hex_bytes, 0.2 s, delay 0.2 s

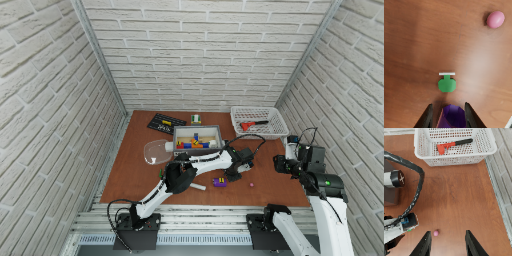R 397 597 337, 8 70 71, 99 -1 -11, 43. L 227 807 349, 20 98 6, 30 0 -96, 39. Camera 865, 1 76 65, 100 -2 0

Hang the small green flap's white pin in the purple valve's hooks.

8008008008008008008D48018178197FF80A80C996
